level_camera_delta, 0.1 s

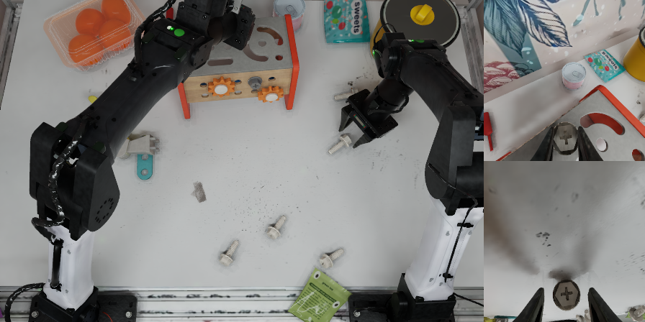R 245 849 355, -32 92 -22, 57 0 -82, 43. L 6 665 533, 40 59 70, 87 0 -50, 22. Camera 876, 1 94 33, 100 -1 0

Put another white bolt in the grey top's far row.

R500503500499499500501 L500513499497500501478
